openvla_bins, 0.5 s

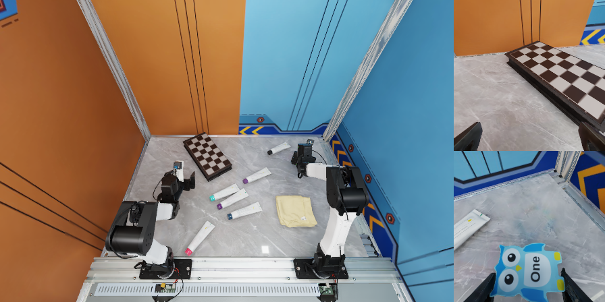R 420 37 1048, 38 -17 91, 89 33 -31, 67. L -213 108 940, 10 -51 86, 99 11 -5, 96. Camera 896, -1 -65 -76

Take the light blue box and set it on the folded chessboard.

87 123 112 128 96 91 70 163 113 135 124 153 157 255
